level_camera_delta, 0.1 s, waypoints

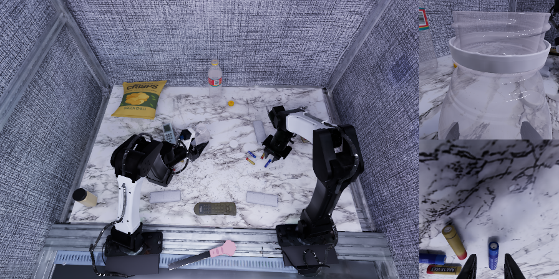R 235 854 413, -14 98 -15, 77 1 -64, 26. L -55 818 488, 77 8 63, 63 0 -77, 53. Camera 882, -2 86 51, 100 3 0

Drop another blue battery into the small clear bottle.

R501512496499500499499 L500500499499500500490
